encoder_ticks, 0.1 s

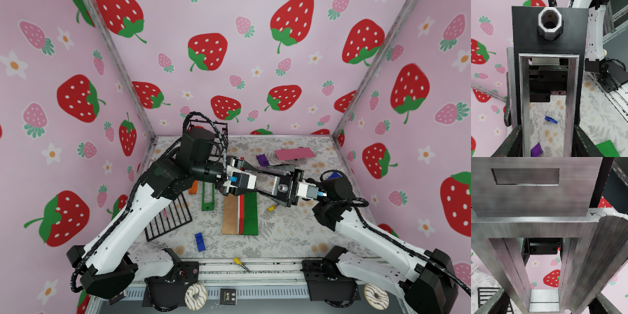R joints 37 57 38 48 -48 -15, 165 -28 420, 3 94 33, 79 -22 57, 72. L joints -42 72 93 -49 45 59, 156 5 434, -2 -94 -33, -79 22 -57, 46. Camera -117 65 878, 62 -1 -78, -1 -100 0
2466,2702,2482,2599,1505,1874,72,1571,2864,3101,1494,2565,2715,46

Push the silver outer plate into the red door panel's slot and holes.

2465,2705,2482,2604,1499,1879,31,1571,2864,3102,1496,2565,2715,85
